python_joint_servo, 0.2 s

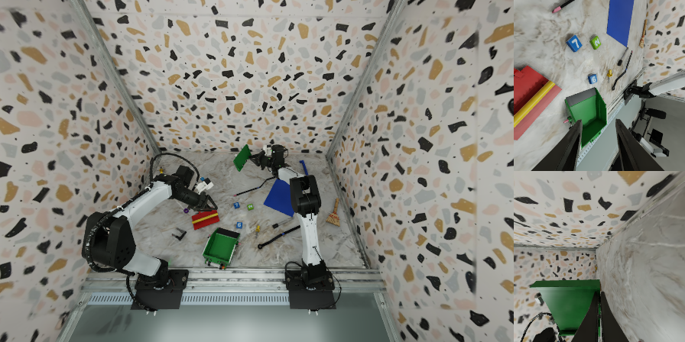R joints 14 136 100 17 -44 69, 583 -44 141, 50 83 -24, 0 -27 -96, 3. L joints -15 87 65 -58 46 -5, 249 117 153, -6 -72 -69, -21 -67 72, 45. Camera -133 -52 872, 64 -3 -76, 0 -100 4
right.servo_j([0.237, 2.372, 1.744, 0.295, -0.775, 1.203])
right.gripper.move(0.003)
left.servo_j([-0.260, 1.522, 1.128, -1.012, 0.795, -0.083])
left.gripper.move(0.045)

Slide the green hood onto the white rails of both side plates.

right.servo_j([0.282, 2.454, 1.783, 0.462, -0.820, 1.158])
right.gripper.move(0.000)
left.servo_j([-0.236, 1.561, 1.207, -0.974, 0.836, -0.185])
left.gripper.move(0.046)
